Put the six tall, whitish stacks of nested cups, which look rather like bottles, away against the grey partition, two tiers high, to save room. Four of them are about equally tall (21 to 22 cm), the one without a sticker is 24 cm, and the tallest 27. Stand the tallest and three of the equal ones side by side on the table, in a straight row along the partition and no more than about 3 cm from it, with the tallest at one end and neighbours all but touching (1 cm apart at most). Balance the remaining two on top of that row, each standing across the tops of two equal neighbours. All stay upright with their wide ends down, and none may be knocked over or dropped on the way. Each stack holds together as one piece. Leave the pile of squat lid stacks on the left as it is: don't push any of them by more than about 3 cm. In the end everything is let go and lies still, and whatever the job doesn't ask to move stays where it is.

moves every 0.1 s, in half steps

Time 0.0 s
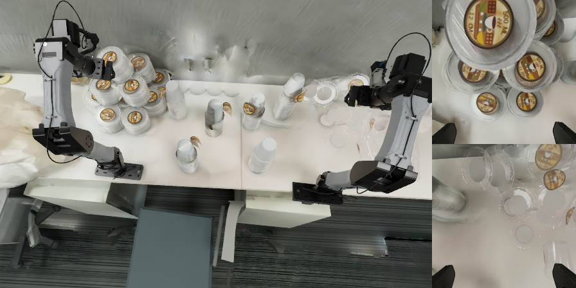C564 R633672373503589545600501491092 L396673397504589545600500490092

L518502491502506500500
L537506485504514499500
L559508473510524498500
L574500465516528498500
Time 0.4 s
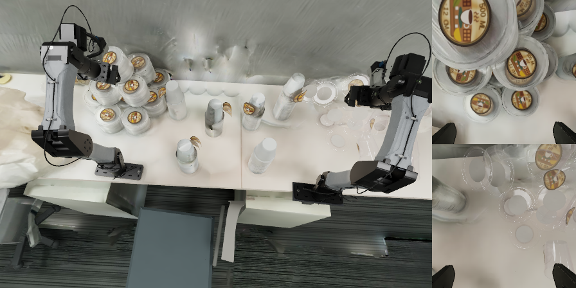C564 R633672373503589545600501491092 L402676396508589545598500482092

L560494469514522497500
L561494471515524494500
L567502471515528494500
L563504470513526495500
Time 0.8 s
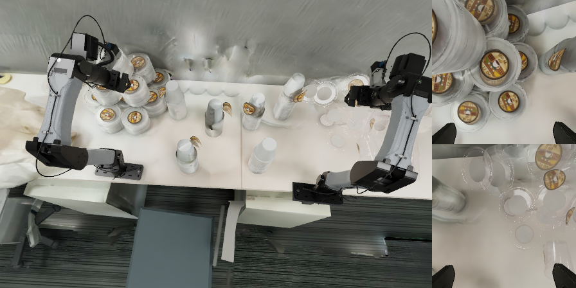C564 R633672373503589545600501491092 L413676391516586549595501467092

L568500467515528492500
L574500467518530489500
L561500471514524490500
L562502468514524488500
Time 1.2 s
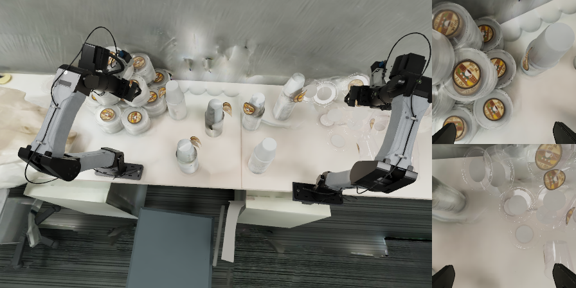C564 R633672373503589545600501491092 L424677387527580553588502453092

L570502468515528486500
L559504471512524489500
L560502469512524489500
L569502469513528486500
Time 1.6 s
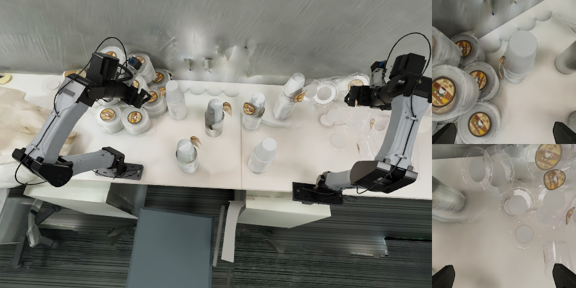C564 R633672373503589545600501491092 L435678383540574554580501440092

L559504471511524487500
L559506471511522487500
L569506469513524485500
L565506470511522487500
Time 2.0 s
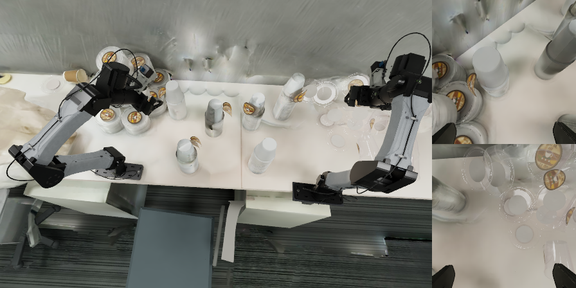C564 R633672373503589545600501491092 L448679379553567552569500428092

L563508472509520487500
L568508473511520485500
L571510472511520485500
L572514474509518487500
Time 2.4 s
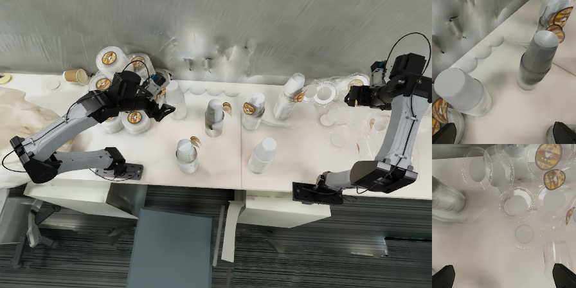C564 R633672373503589545600501491092 L461681375565559548559500419092

L573514478507516488500
L570518483506514490500
L567526488504512493500
L562524491504510493500
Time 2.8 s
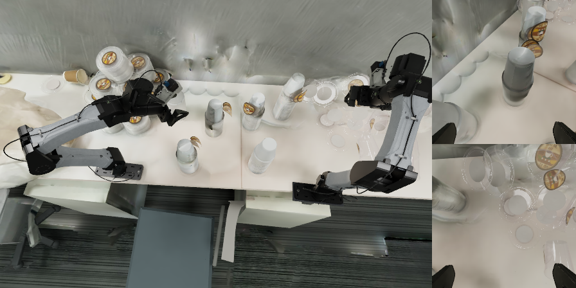C564 R633672373503589545600501491092 L474682373574551544551500414092

L554524493502508493500
L542524496
L533522500
L528520504501502498500
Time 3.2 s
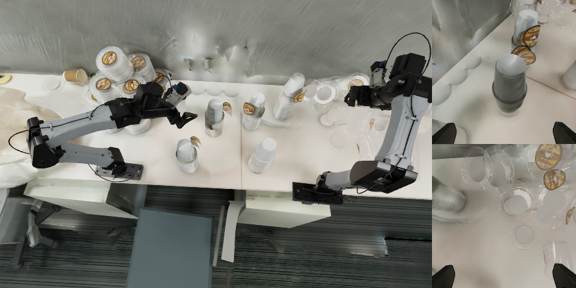C564 R633672373503589545600501491092 L481686373576549542549500413092

L523516503
L515514501
L512512499
L513510503
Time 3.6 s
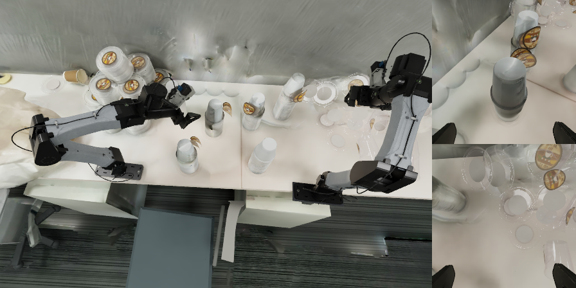C564 R633672373503589545600501491092 L484687374577548542548500413092

L515512502
L515514502
L513512501
L508508498
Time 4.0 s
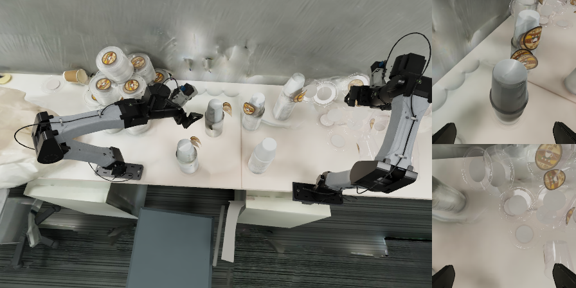C564 R633672373503589545600501491092 L486689374577548542548500413092

L503506497
L501504498
L501504498
L501502498
L501502498
L501502498
L503502497
L501502498
L501502498
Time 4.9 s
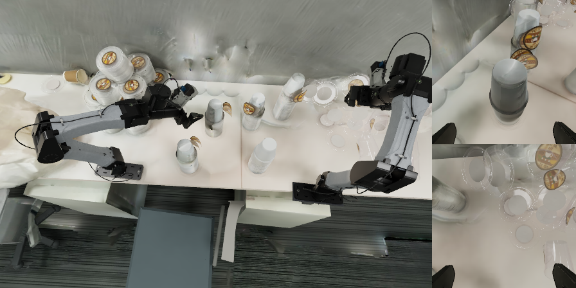C564 R633672373503589545600501491092 L486689374577548542548500412092

L501502498
hold
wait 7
L525516508
L548530519
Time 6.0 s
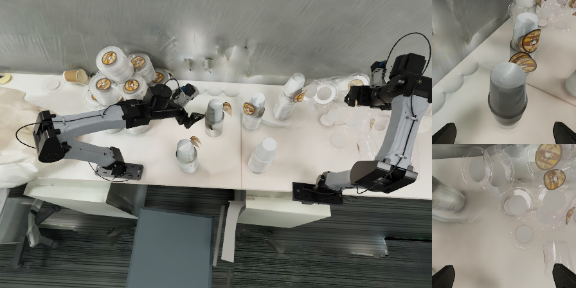C564 R633672373503589545600501491092 L489690375578546542548500412092

L550542521499502502500
L548540521
L544524520
L544520520
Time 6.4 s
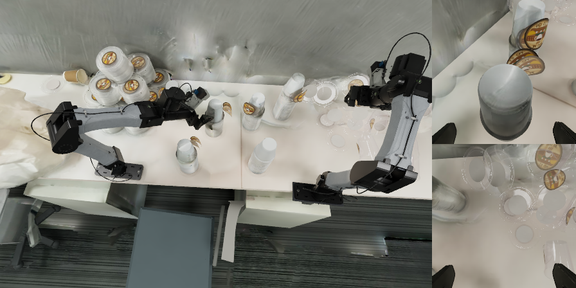C564 R633672373503589545600501491092 L496699378577549541548500412092

L540508519
L537494516503500495500
L528478514504500491500
L526474514504500491500
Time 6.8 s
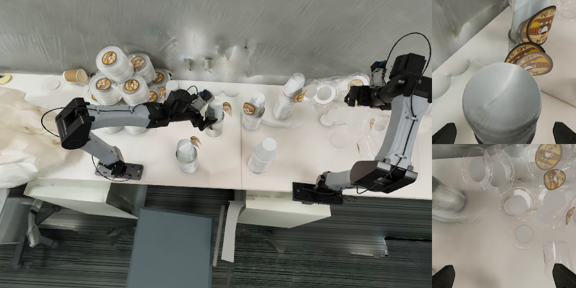C564 R633672373503589545600501491092 L500704380576550541547500412092

L524476515504500493500
L526480514503500495500
L526480514503500495500
L527476516504500493500
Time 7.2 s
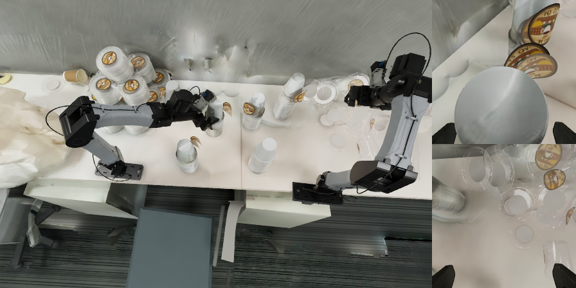C564 R633672373503589545600501491092 L502706381576550541547500412092

L527476516504500493500
L524476513504500493500
L519472512502500493500
L515470511502500493500
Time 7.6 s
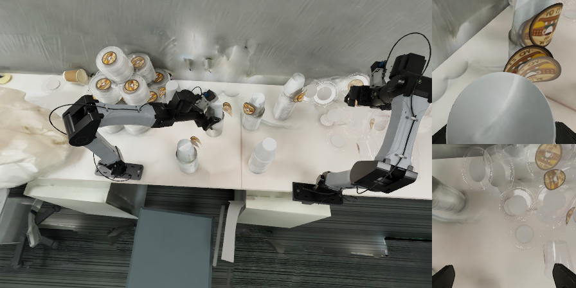C564 R633672373503589545600501491092 L503706382576550541547500412092

L515468509504500493500
L515470509503500495500
L513472509503500495500
L513470509503500495500
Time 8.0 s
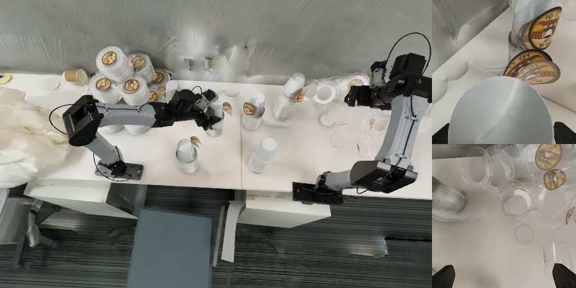C564 R633672373503589545600501491092 L504706382577549541547500412092

L512474507503500495500
L512474507503500495500
L512474507503500495500
L512474507503500495500
L512474507
L510478508
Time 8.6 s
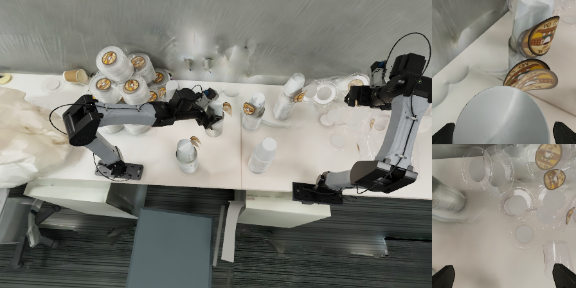C564 R633672373503589545600501491092 L505703382578548542547500412092

L505488505
hold
hold
hold
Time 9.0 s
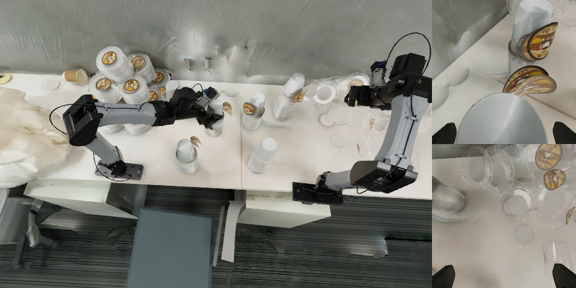C564 R633672373503589545600501491092 L505703383578547542547500412092

hold
hold
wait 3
R480504503502492500500 L500500500500500500460
R461508508506486499500 L500500500500500500460
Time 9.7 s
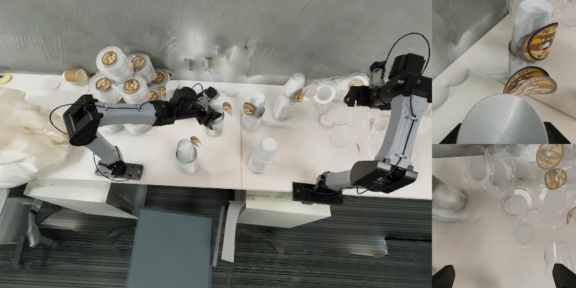C564 R632673373502589545600501493092 L505702383578547542548500412069

R435510512510476500500 L500482500500500500469
R420504509516472500500 L500466500500500500474
R435496504516478500500 L500460500501500498474
R433496502517480502500 L503442503503500495474
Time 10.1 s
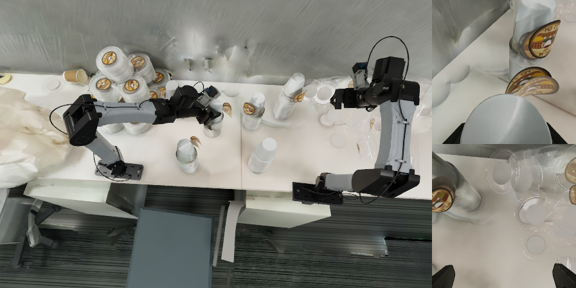C564 R621676376496586550600500508092 L505702383575551541548500412067

R424500508519478503500 L503422505504500493490
R424502508517478504500 L506412507505500488490
R423502506518478506500 L513404521509498485490
R419502507520478507500 L516406531509496485490
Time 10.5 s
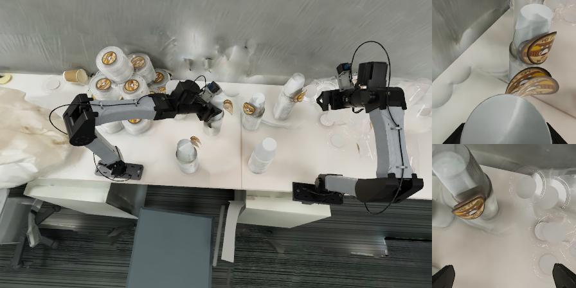C564 R608677379487581557598500522092 L506696383575553541548500412067

R423504505520480507500 L516414539507494486490
R422504503518480508500 L519436561505490488490
R422504503520482507500 L523456577504488493490
R422504503521482509500 L525464585504488493490
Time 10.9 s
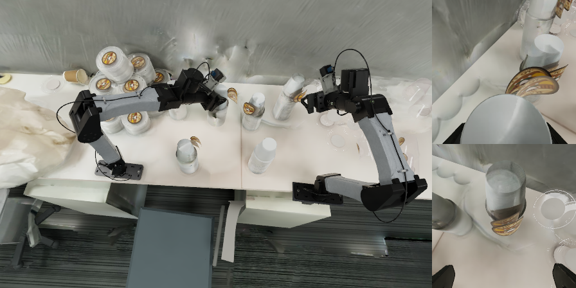C564 R594679381475573564593501536092 L510690393573551545552500415067

R422506501519484510500 L525464585504488493490
R422508501519484510500 L526460582504490493490
R419510499519484510500 L528458582506490490490
R452506495512492507500 L518460555506494490490
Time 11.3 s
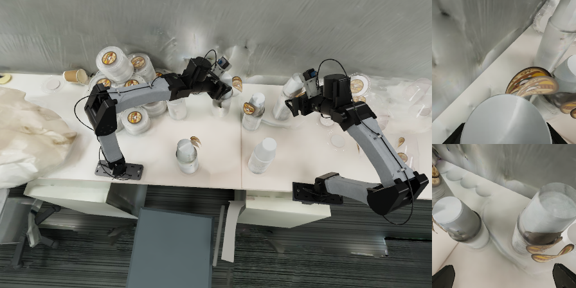C564 R579682382463565567588501548092 L514689406570551549558500418067

R453504495512492507500 L520468555506494492490
R440500500517490510500 L528470563504494493490
R427504495517486510500 L535470576506492492490
R427514495515488509500 L526482580504492493490
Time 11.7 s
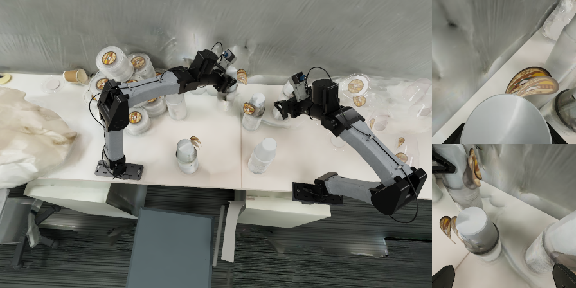C564 R568683382454556569583500555092 L520690415569551552560500420067

R434516498510490508500 L518488574504492493490
R447520501507494504500 L513486563506494492490
R458524504503496503500 L509486551506494492490
R466520504503498503500 L506484542506496492490
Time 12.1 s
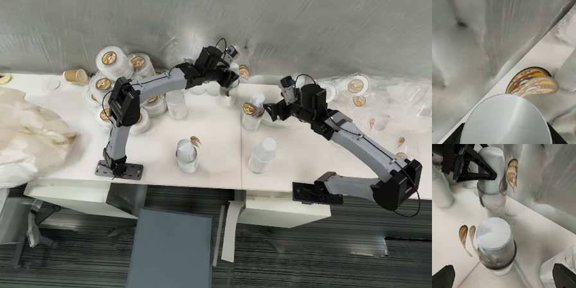C564 R559686382448551569580500560092 L522694424566552554563500422067

R470518505503498503500 L503480538506496492490
R476516504 L502476534506496492490
R484512502 L501470529508496490490
R488512503 L500468527508498490490
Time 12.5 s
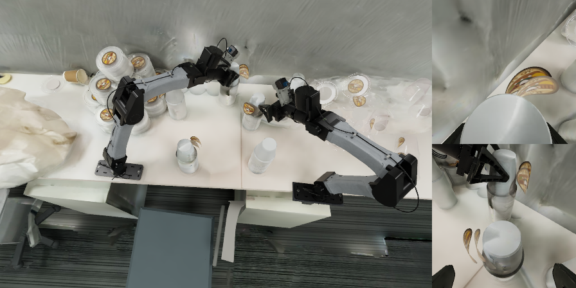C564 R555688383447550568579500562092 L523697427565552555564500423067

R491510506 L500470527508498490490
R492514508 L500474527506498492490
R492516508 L501476529506498492490
R491514506 L502472524506498492490
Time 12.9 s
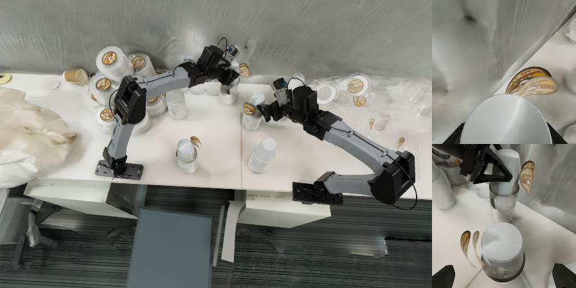C564 R554690384447550569579500561092 L523698430565552556565500424067

R495510503 L500468518506498492490
R496504501 L500464516508498492490
L499464515508498492490
L498464515508498492490
L499464515506500492490
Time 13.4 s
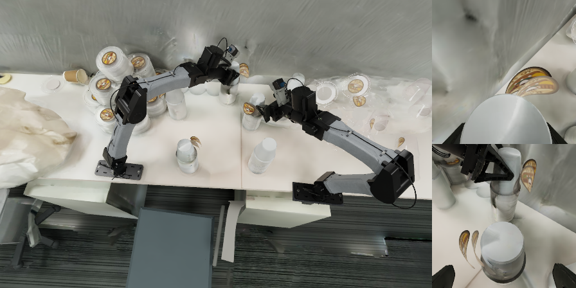C564 R554691384447550568579500561092 L523698430565552556565500424067

L499464513506500492490
L497464513506498492490
L497466513506498492490
L497466513506498492490
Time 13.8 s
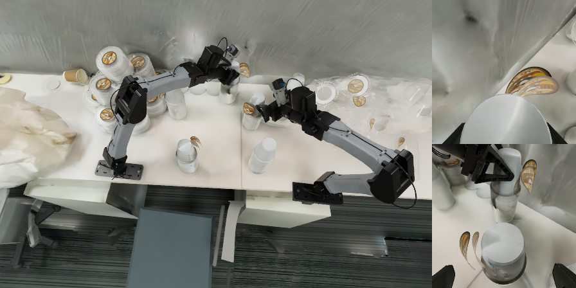C564 R553691385447550569580500561092 L523698430565552556565500424067

L497466513506500492490
L497466513506498492490
L497466513506498492490
L497466513506500492490
L497466513506500492490
L497466513506498492490
L498466511506500492490
L498466511506500492490
L498466511506500492490
L498466511506500492490
L498466511506500492490
L498468509506500492490
L499472506505500495490
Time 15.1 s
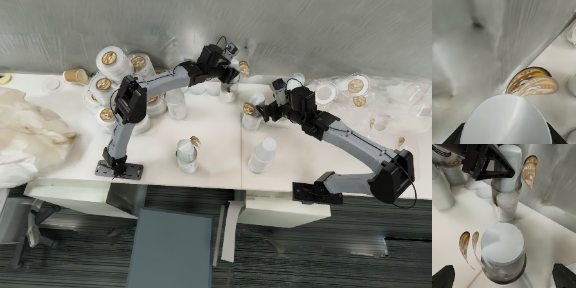C564 R553691385447550569580500560092 L523697432565550557566500425067

L500478502
L501478498
L500482498
L500484498
L500484498
R489516513502498501500 L499498513503500497490
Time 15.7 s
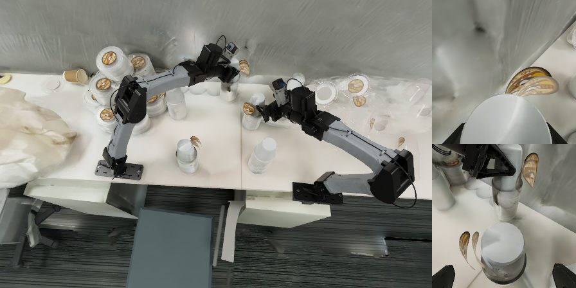C564 R553691385447549569580500560092 L523696432566549557566500425067

R479530524 L500510527503498497490
R484534518 L498514525
R487536514 L498530525500496500490
R485522514 L501536520
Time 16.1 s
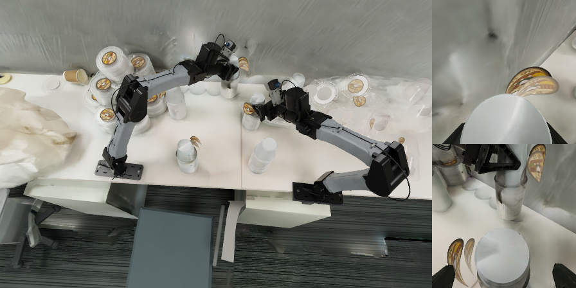C564 R550696389447548570580500560092 L522696436566546560567500426067

R485524516 L504532516
R488526511 L501530514
R490522509500498500500 L501524514500498500490
R492516508 L501516512
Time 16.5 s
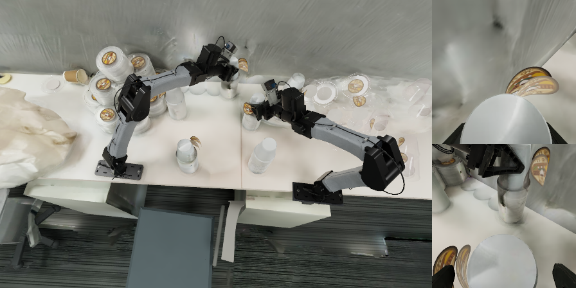C564 R548699391447547570580500561092 L522700438565546560568500427067

R493516506 L502514510
R493518506 L500518508
R493516506 L500522510
R495514503 L500520508
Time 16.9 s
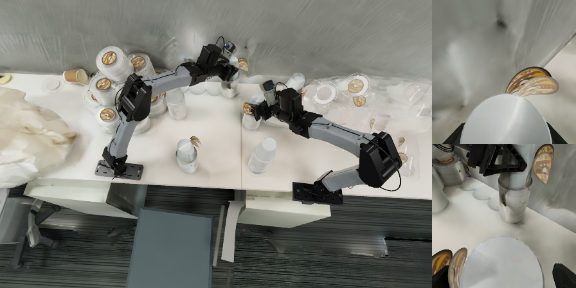C564 R547702392447547570580500561092 L522701440565546561568500427067

R496508501 L501516506
R498502500 L502512501
R498500500 L502510501
L502510501
L502510501
L502510501
